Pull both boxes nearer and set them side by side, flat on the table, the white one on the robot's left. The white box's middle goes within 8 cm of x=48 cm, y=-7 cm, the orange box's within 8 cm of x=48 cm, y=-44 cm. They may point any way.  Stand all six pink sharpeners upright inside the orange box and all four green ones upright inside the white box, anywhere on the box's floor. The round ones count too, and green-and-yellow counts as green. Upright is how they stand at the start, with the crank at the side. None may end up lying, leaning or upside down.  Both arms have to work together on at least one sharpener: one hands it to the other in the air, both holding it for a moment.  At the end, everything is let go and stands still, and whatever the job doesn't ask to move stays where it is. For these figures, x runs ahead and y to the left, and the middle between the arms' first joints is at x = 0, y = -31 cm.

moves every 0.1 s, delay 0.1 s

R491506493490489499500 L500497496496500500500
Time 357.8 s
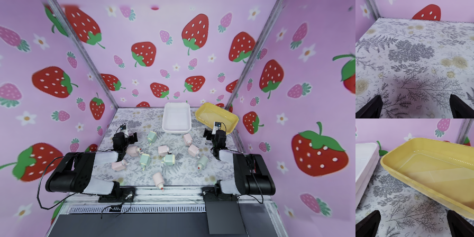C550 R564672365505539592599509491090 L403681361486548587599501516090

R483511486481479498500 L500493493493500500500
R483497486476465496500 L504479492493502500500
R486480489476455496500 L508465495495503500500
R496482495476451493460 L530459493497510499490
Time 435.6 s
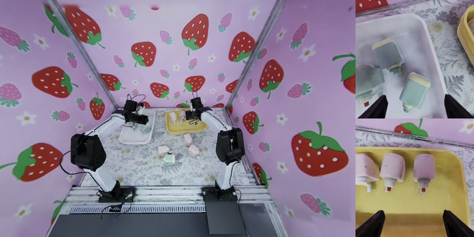C550 R527661389491580560599500516079 L431663379518583553595499469076

R491516406483500496500 L551501405506566497500
R492522412485500496500 L549502406507565495500
R492530416486500496500 L548502406506564494500
R496532437488500496500 L544512412505559494500
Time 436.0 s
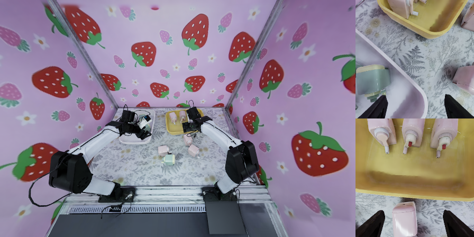C550 R520663361489586550598500522079 L445663352548579537560502420076

R500529458491500496500 L540522419503553494500
R505521479492501497500 L526528440498536497500
R506516487493501497500 L514526459495521499500
R505511492494501498500 L505515477495510499500
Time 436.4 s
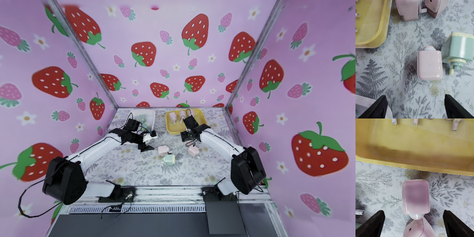C550 R518669349489589544597500524079 L456668333562577514518504402076

R505511492494501498500 L502511484495506499500
R505511492494501498500 L501509486495504499500
R505510492494501498500 L501509486494504499500
R505510492494501498500 L501509486494504499500
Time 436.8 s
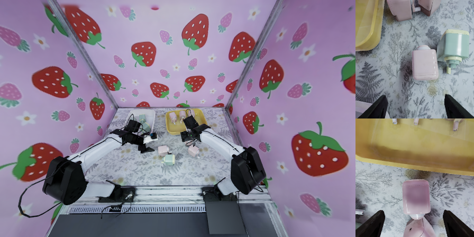C550 R518669349488589544597501525079 L457669331562577512514505401076

R506510492494501497500 L501509486494503499500
R505510493495501498500 L501508487494503499500
R504508495496501498500 L500505490495502499500
R502504497 L500502494
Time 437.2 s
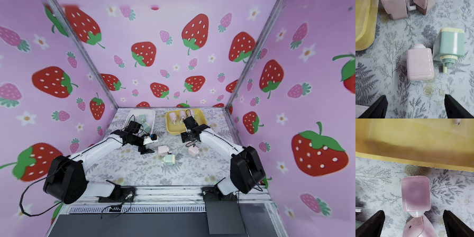C550 R519671348490591541597500524079 L457671329563577508512501401076

R501502498 L500501497
hold
hold
hold
